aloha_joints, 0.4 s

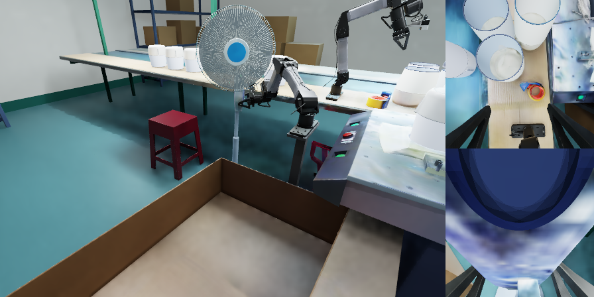R joints 135 158 100 20 -73 -38, -497 -35 -33, -85 -49 -17, -50 86 2, 91. L joints 12 76 99 -85 7 11, 270 354 310, 47 0 -88, -1 -100 0, 92. Camera 231 -1288 421, -49 72 -49, 82 57 1
[0.213, 1.320, 1.721, -1.479, 0.116, 0.197, 1.00, 2.349, 2.752, 1.745, 0.351, -1.269, -0.663, 0.99]

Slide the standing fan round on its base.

[0.213, 1.320, 1.721, -1.479, 0.116, 0.197, 1.00, 2.300, 2.711, 1.706, 0.224, -1.291, -0.759, 1.00]
